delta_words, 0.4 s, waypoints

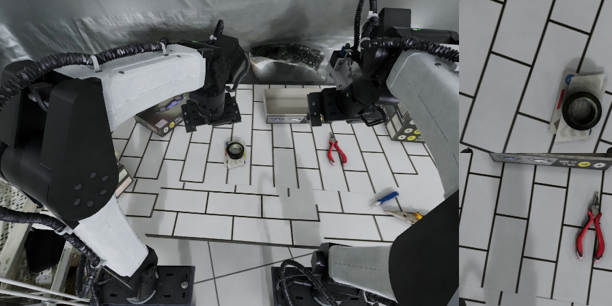R 221 369 388, -4 88 48, 100 0 8, 93. L -54 432 436, -8 92 39, 97 -2 24, 84. Camera 580, -1 79 62, 100 2 0

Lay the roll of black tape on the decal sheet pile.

R tipaway 0 open 1 L left 95 up 55 near 39 tipaway 5 cw 17 tipleft 2 open 1
